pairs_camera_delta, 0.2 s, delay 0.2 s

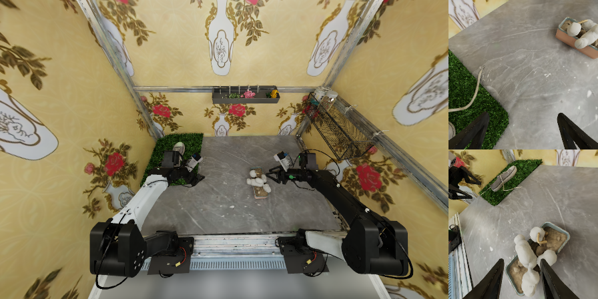R 242 125 703, -76 5 65, 61 -30 74, 49. L -144 123 724, 54 11 84, 66 56 -50, 92. Camera 789, -1 -64 -77

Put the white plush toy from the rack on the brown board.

R: position x=+3 y=+2 z=-19 rotation rx=-1.9 ry=-1.7 rz=-0.9 grip=+1 | L: position x=+0 y=+0 z=+0 grip=+1
